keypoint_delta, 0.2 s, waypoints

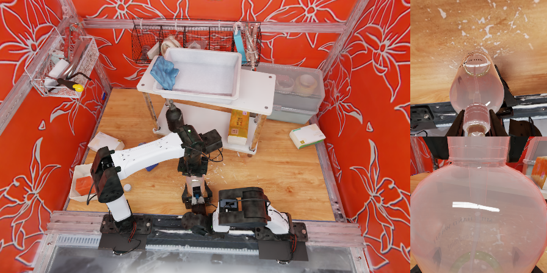R -42 879 335, -14 7 99, 99 -1 14, 74. L -44 783 339, 1 100 -2, 99 -1 -12, 26. Camera 932, 0 84 55, 100 0 0

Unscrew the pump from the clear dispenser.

R500500500541500506459500495 L498497501473500514527499486
